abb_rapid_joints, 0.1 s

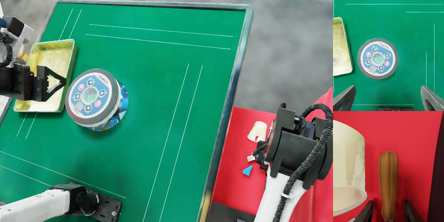R joints -5 155 53 31 0 -8, 342 -259 23, 32 -3 -95, 4 -100 5, 44. L joints 13 78 99 -85 6 11, 275 273 581, 46 0 -89, 1 -100 0, 94. Camera 173 -168 956, 22 34 -91, 29 -92 -27
T_ROB_R: MoveAbsJ [-4.6,155.3,53.0,30.9,0.4,-7.7], vmax, fine, tool0;
T_ROB_R: g_MoveTo 43.6;
T_ROB_L: MoveAbsJ [12.6,77.8,99.0,-84.7,5.7,10.6], vmax, fine, tool0;
T_ROB_L: g_MoveTo 94.0;

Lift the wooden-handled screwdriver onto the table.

T_ROB_R: MoveAbsJ [-4.5,156.3,53.6,31.9,0.4,-7.7], vmax, fine, tool0;
T_ROB_R: g_MoveTo 39.0;
